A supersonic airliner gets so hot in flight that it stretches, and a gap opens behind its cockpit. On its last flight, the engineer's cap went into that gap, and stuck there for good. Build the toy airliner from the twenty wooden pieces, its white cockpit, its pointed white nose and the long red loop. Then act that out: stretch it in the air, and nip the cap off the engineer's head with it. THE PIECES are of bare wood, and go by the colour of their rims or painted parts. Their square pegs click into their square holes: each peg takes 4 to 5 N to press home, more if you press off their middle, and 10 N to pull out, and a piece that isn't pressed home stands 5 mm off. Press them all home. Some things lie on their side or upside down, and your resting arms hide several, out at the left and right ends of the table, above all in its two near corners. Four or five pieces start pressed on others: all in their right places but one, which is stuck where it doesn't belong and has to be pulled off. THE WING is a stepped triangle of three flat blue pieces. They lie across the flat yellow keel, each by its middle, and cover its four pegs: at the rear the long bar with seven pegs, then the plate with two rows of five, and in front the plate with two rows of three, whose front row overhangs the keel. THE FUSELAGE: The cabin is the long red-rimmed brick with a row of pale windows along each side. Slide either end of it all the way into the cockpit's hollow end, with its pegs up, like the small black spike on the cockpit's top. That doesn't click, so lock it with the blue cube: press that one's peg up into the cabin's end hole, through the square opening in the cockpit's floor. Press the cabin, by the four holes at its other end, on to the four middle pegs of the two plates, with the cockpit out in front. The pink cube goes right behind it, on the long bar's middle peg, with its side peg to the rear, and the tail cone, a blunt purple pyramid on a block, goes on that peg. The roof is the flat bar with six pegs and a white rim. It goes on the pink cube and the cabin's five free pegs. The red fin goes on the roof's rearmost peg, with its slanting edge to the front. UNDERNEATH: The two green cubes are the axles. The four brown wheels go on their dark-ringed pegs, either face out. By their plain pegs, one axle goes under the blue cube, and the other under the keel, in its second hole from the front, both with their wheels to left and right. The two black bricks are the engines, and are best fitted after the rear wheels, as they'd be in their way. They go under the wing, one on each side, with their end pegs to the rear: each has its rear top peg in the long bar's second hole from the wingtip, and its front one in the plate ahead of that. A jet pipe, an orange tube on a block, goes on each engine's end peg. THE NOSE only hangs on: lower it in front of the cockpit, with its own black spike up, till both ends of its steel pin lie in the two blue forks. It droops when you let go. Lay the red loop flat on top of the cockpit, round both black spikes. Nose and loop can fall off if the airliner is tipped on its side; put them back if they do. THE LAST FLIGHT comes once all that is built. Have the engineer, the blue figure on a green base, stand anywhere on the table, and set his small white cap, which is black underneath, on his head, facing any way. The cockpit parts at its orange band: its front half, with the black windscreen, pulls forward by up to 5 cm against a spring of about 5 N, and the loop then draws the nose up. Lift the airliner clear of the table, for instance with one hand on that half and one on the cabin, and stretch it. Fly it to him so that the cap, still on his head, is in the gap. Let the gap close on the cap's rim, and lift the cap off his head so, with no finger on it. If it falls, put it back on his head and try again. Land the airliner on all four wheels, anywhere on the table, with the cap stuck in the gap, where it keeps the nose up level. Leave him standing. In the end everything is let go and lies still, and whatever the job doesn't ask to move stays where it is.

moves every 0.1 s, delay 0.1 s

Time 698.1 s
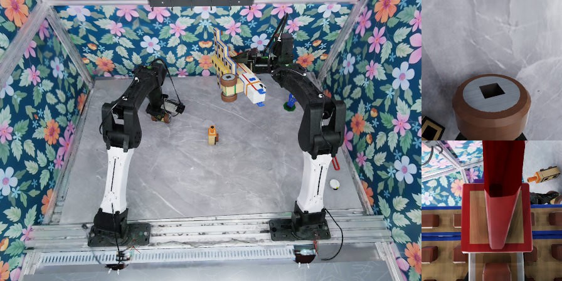C559 R517650421403515518510596473032 L447714410500600501480501402032

L500506499
L500505499
L500505499
L500501501500501500490
L501497503
L502487503501500501490
L502480502502498503490
L503464499505496502490
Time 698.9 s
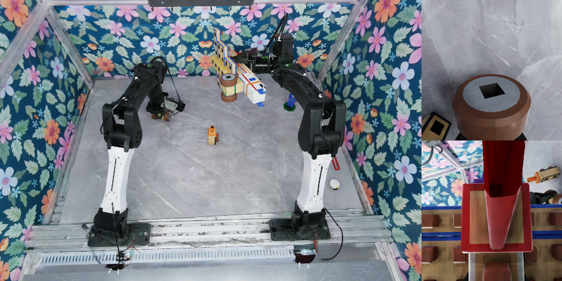C559 R517650421403515518510596473032 L447711412500600503480503402032

L504450499508493500490
L509451502510490494490
L514449508514487489490
L518454512515485485490
L522463513515484482490
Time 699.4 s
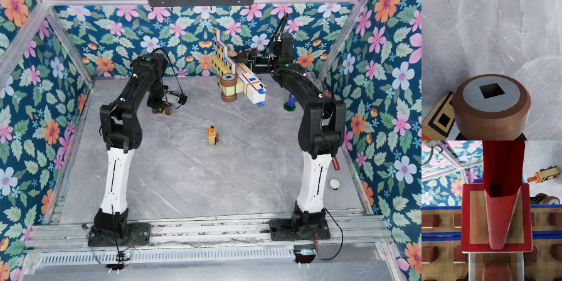C559 R517650421403515518510596473032 L450700412501600510490510401032

L525470514515484479490
L526472514515484478490
L526466515516485476490
L527459517518485475490
L523456516518485474490
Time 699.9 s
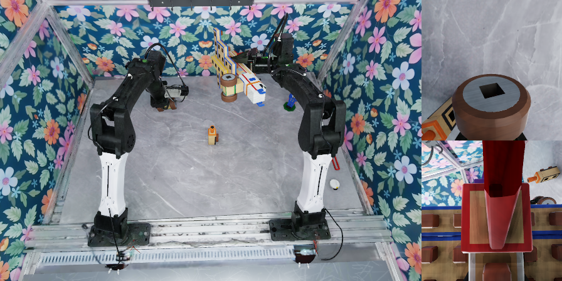C559 R517650421403515518510596473032 L456695412516596521513520403032

L518455516517485473490
L518454514517486472490
L521453511516487471490
L520452506516489471490
L520450504516490470490
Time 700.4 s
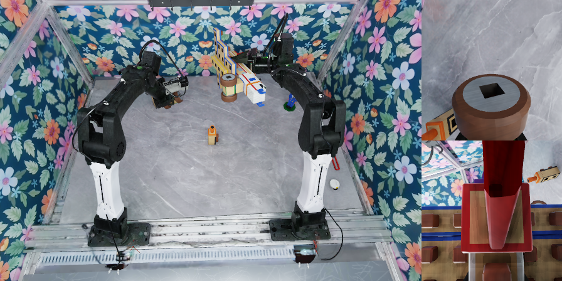C559 R517650421403515518510596473032 L462688412534587536536524410032

L519448502516491470490
L519447501516492469490
L521446504515494468490
L522446506515495468490
L528444510514498468490
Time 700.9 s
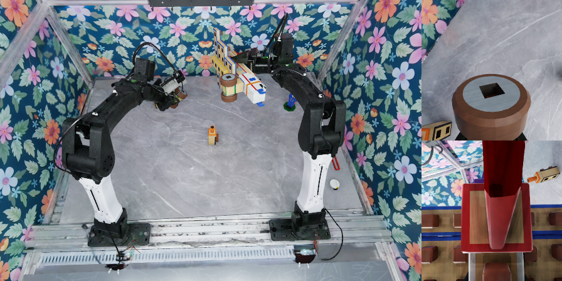C559 R517650421403515518510596473032 L469679408552571548554517417032

L533444510513500468490
L535452513510502468490
L533463513507503469490
L533462509506505469490
L531463506505506469490
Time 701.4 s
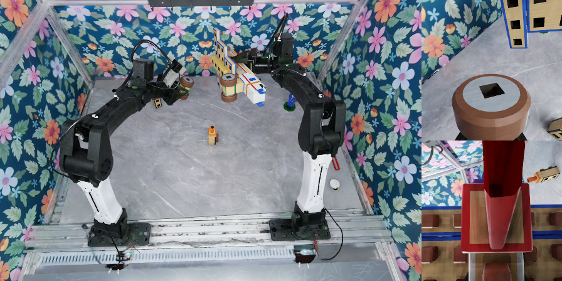C559 R517650421403515518510596473032 L478669411570548554561501421032

L528462500505509470490
L527458496505510471490
L525455491505513472490
L524455486505514473490
L524455485506515476490
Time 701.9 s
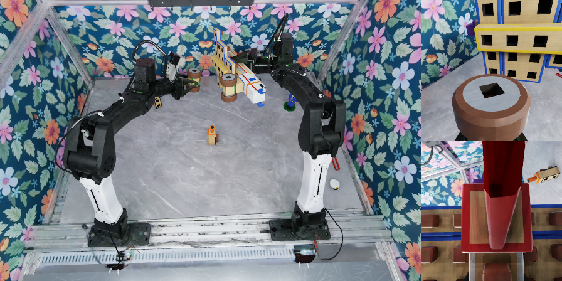C559 R517650421403515518510596473032 L487660412585523548553480417032

L524455485507515478490
L521467489507512484490
L516477493506508489490
L510483497506505493490
L508484500507503495490
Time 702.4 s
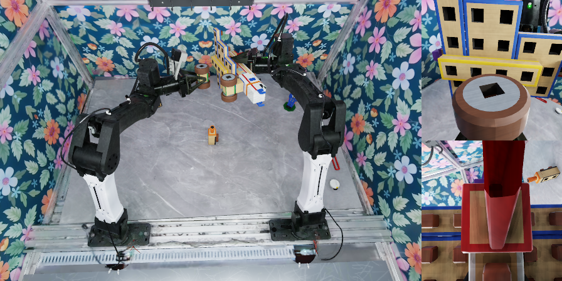C559 R517650421403515518510596473032 L495653408593507537537468413032

L508483501508502496490
L509482502509501496490
L508483502509501497490
L506484503509500497490
L503484504509500497490
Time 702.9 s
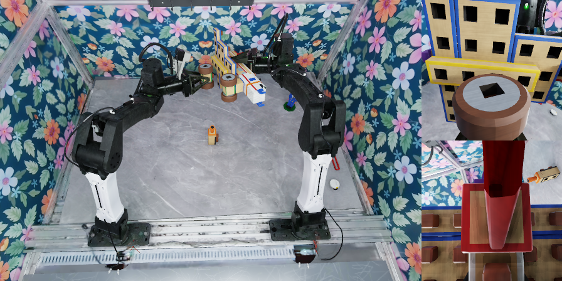C559 R517650421403515518510596473032 L498653408594505535535466412032

L501485504509499497490
L501485503509499497490
L500485503509499498490
L500485502509499498490
L500485502509499498490
L500485502509499498490
L500485502509500498490
L500485502509500498490
L500485502509500498490
L500486502509499498490
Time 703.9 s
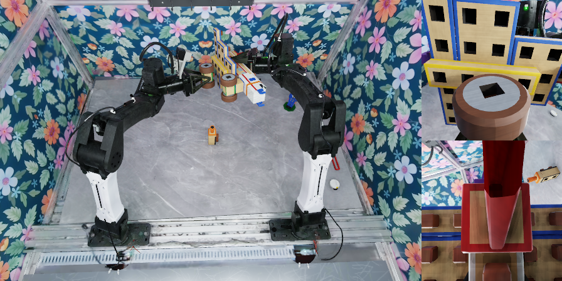C559 R517650421403515518510596473032 L499653409594505535534466412032

L500486502509499498490
L500487502508499498490
L500487502508499498490
L500488502508500498490
L500488501508500498490
L500488501508500498490
L500488502508499498490
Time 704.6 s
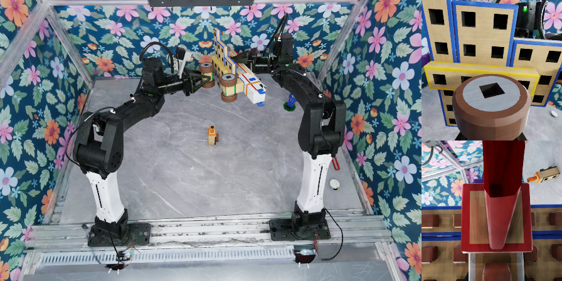C559 R517650421403515518510596473032 L499652409594504535534467412032

L500488502508499498490
L500489502507499498490
L500489501507500498490
L500489501507500498490
L500489501507500498490
L500489502507499498490
L500489502507499498490
L500489502507499498490
L500490501507500498490
L501489501507501498490
L503490501506502498490
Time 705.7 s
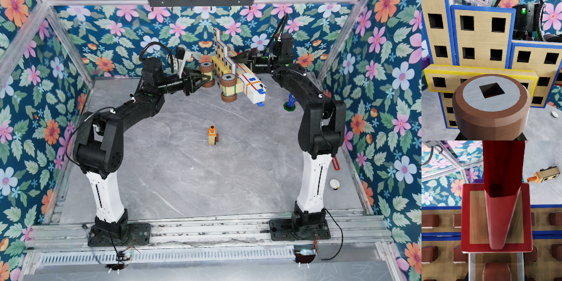C559 R517650421403515518510596473032 L499651409594503535534468411032

L504492502506502498490
L505493502505501499490
L506494501505501499490
L506493500504501499490
L505493501504501499490
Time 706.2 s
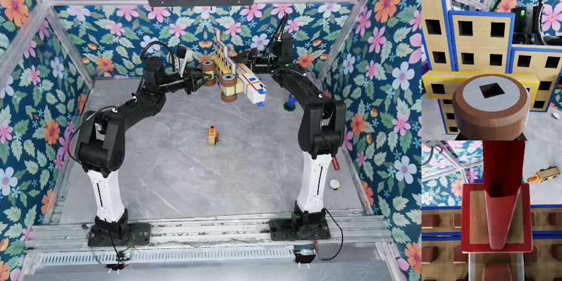C559 R517650421403515518510596473032 L500650410594502534533470411032

L504495502504500499490
L503496502503500499490
L503496502503500499490
L502495502503500499490
L501495501504500499490
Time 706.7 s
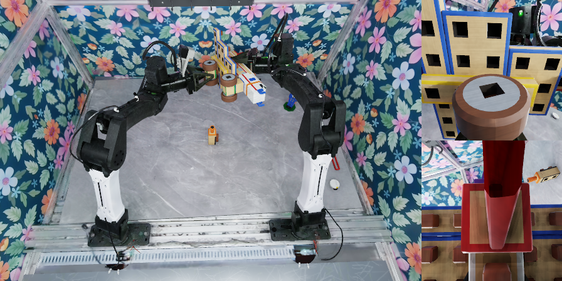C559 R517650421403515518510596473032 L502650410594502533532470410032

L500495501503500499490
L500495501503500499490
L500495501503500499490
L500495501503500499490
L500495501503500499490
L500495501503500499490
L500496500
L500497500
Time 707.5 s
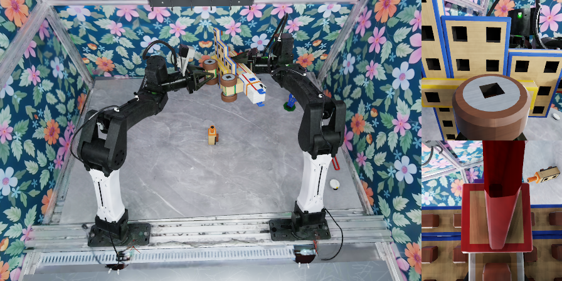C559 R517650421403515518510596473032 L502649410594501533532471410032

hold
hold
hold
R497500499
R494500497500499500490
R492500497500498500490
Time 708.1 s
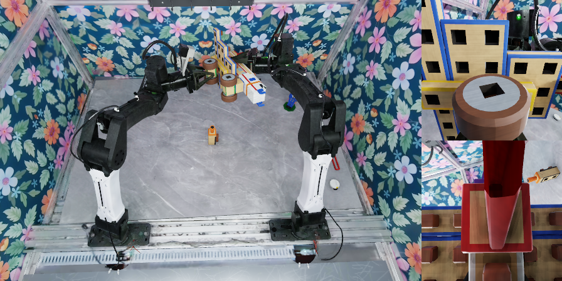C559 R517650421403515518510596473032 L502649410594500533532472409032

R491500496
R488500494500497500490
R486500494500497500490
R489500495
R492500496
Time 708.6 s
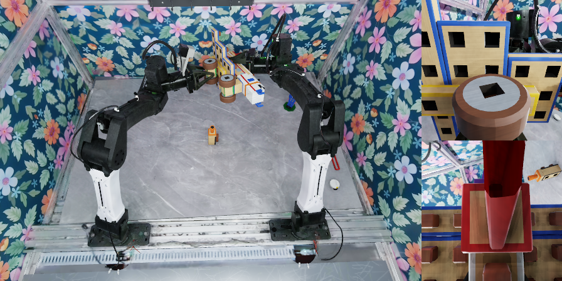C559 R515650421402515516510596473032 L502649410594500533532473409032

R494500497
R497500498
R500500500500500500490
R502500501
R503500501
R502500501
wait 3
R494499495499498500490 L505501498
R487498491499495501490 L510502497
R489498491499496501490 L510502497
R485498488499494501490 L513503496
R481498485499493501490 L516503494500502501490
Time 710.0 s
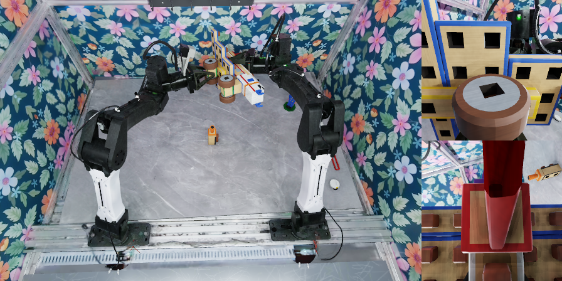C559 R515650420402515516510596473032 L503649410594500534532473409032

R478497483499492502490 L517504493
R478497483499492502490 L516503493
R477497482499491502490 L516504492499503501490
R475497480499490502490 L517504491499504501490
R472496478499489502490 L518505490499505501490
R470496476499488502490 L520505489499505501490
R468496474499488502490 L521505489499505501490
R468496474499488502490 L521505489499505501490
R468496475499488502490 L521505489499505501490
R468496474499488502490 L521505489499505501490
R468496474499488502490 L521505489499505501490
R468496474499488502490 L521505489499505501490
R468496474499488502490 L521505489499505501490
R469496475499488502490 L521505489499505501490
R468496474499488502490 L521505489499505501490
R468496474499488502490 L521505489499505501490
R472494475499488503490 L519506491499505501490
R475493476499488503490 L517507494498505501490
R481493481500490502490 L513506496499504501490
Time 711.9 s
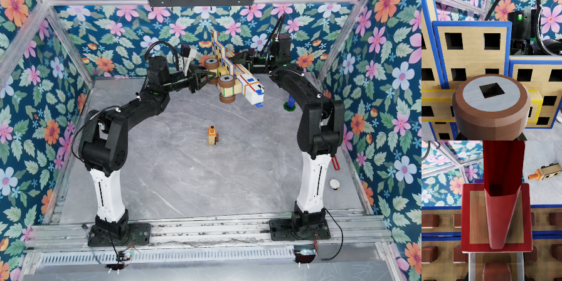C559 R515650420402515516510596473032 L504649410594500535533473410032

R486494486499493502490 L509505497499503501490
R490495489499494502490 L506505498
R493495491500495502490 L504504500499501501490
R496496493500496501490 L502504501
R496496493500496501490 L502504501
R498496495500497501490 L500503501
R500496497500498501490 L499503502
R503496498 L498503503499500501490
R505497500500500501490 L497502503
R506497501 L496502503
R505497501 L496502503499499501490
R505497500 L497502502
R505497500 L497502502
R504497500 L498502502
R504497500 L498502502
R505497500 L498502502
R505497500 L498502502
R505497500 L498502502
R504497500 L498502502
R504497500 L498502501
